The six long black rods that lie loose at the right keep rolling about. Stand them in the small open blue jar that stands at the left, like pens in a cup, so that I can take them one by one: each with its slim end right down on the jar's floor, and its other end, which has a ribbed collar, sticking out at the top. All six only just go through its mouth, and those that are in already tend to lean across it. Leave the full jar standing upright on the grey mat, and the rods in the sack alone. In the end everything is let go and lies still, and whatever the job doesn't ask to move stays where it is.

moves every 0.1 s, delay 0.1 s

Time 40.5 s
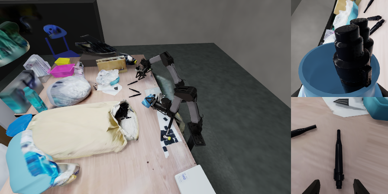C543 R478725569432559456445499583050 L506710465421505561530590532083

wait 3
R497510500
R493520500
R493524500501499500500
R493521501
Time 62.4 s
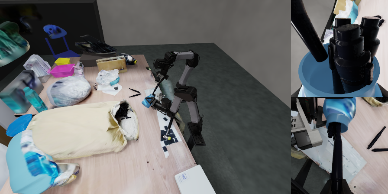C543 R530682487469595490415478548014 L506711465421505561530590532083

R495527493488500508490
R492524489489500506490
R484523482493499502490 L499498500
R481522479496500499490 L499498500
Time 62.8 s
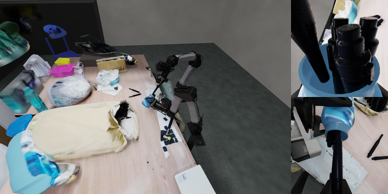C543 R529688485459589481418473550014 L506711465421506561531590532083

R481520478498500497490 L499498500
R485517483 L500498501
R487513487
R488510490
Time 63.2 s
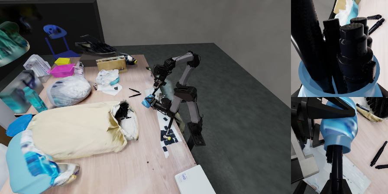C543 R524692479461590479417476550014 L505711465420505560530590532083

R488511489501501499490
R488510489
R489508491
R489506493
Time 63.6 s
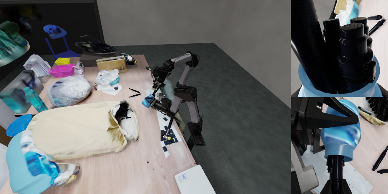C543 R523695476462590479417477550014 L505710465420505560530590533083

R489506494
R489505494
R490504495
R492503497
